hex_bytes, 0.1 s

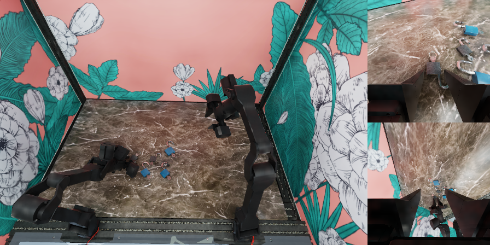R 120 625 521, -41 88 22, 20 33 -92, 51. L -250 855 458, 39 70 59, 84 -1 -54, 43. Camera 876, 2 77 64, 100 -2 0

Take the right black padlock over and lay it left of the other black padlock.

80080080080080080068A88A7F47367FF7F87F87DA
